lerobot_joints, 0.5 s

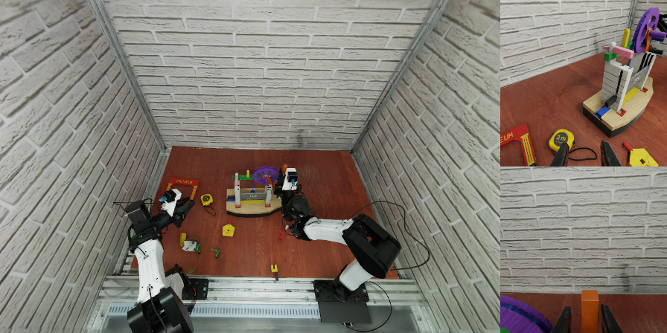R joints 43 94 39 68 39 -8, 388 -91 259, 99 6 16, 6 -100 0, 26. L joints 32 52 29 -13 68 34, 267 286 210, 75 -63 -22, -64 -77 0, 28. Camera -107 56 915, 62 -1 -79, 1 -100 2
{"right_j1.pos": 43.0, "right_j2.pos": 94.3, "right_j3.pos": 38.8, "right_j4.pos": 68.1, "right_j5.pos": 39.0, "right_j6.pos": -8.1, "right_grip.pos": 29, "left_j1.pos": 32.3, "left_j2.pos": 51.8, "left_j3.pos": 29.1, "left_j4.pos": -13.0, "left_j5.pos": 68.1, "left_j6.pos": 33.8, "left_grip.pos": 30}

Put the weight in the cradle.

{"right_j1.pos": 43.0, "right_j2.pos": 92.8, "right_j3.pos": 40.1, "right_j4.pos": 67.0, "right_j5.pos": 39.3, "right_j6.pos": -8.7, "right_grip.pos": 28, "left_j1.pos": 32.3, "left_j2.pos": 51.8, "left_j3.pos": 29.1, "left_j4.pos": -13.0, "left_j5.pos": 68.1, "left_j6.pos": 33.8, "left_grip.pos": 30}
